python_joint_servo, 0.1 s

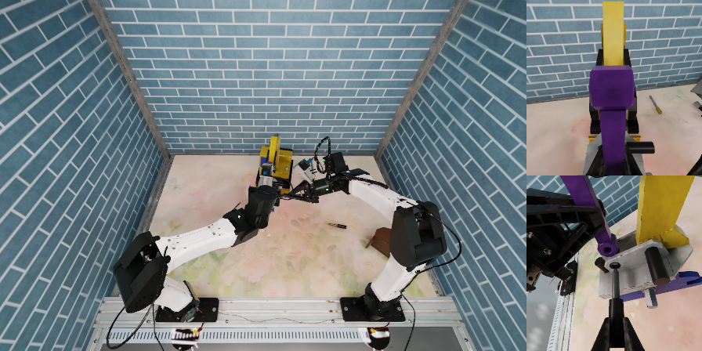R joints 17 100 74 -33 -64 -24, 329 -48 215, -5 93 -37, 85 -15 -50, 13. L joints -51 84 55 12 -40 -11, 352 39 271, 96 -17 -21, -17 -98 1, 14. Camera -130 62 874, 64 -1 -77, 0 -100 1
right.servo_j([0.298, 1.739, 1.299, -0.582, -1.121, -0.422])
right.gripper.move(0.013)
left.servo_j([-0.895, 1.458, 0.964, 0.208, -0.702, -0.193])
left.gripper.move(0.014)

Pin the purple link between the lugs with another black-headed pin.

right.servo_j([0.298, 1.739, 1.299, -0.582, -1.119, -0.422])
right.gripper.move(0.000)
left.servo_j([-0.897, 1.462, 0.945, 0.202, -0.696, -0.187])
left.gripper.move(0.000)
